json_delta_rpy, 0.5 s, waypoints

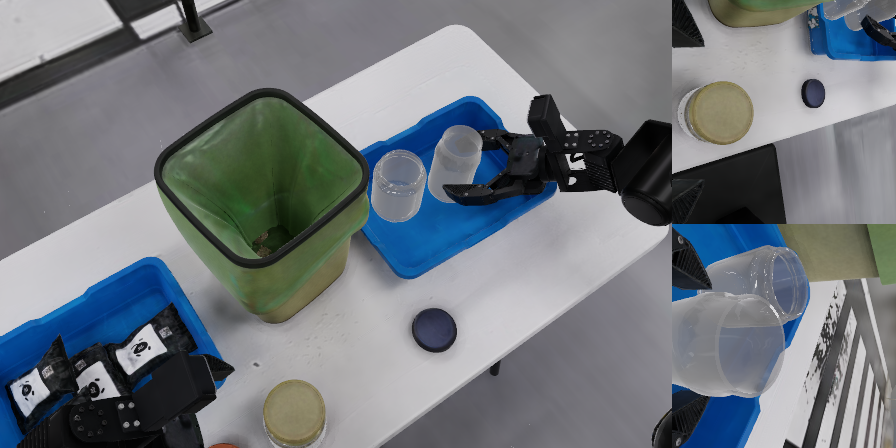R 555 -264 64, 69 54 -49, 62 -78 0, 89. L 362 211 168, -11 -66 -74, -99 16 0, 108. Camera 168 220 953, 40 -26 -88, -55 -83 0

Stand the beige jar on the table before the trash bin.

{"right": {"position": {"x": -32.5, "y": -24.8, "z": 39.7}, "rotation": {"roll": 0.1, "pitch": 0.1, "yaw": 0.0}, "grip": 0.82}, "left": {"position": {"x": -6.3, "y": -41.2, "z": -59.9}, "rotation": {"roll": -0.1, "pitch": -0.1, "yaw": 0.0}}}
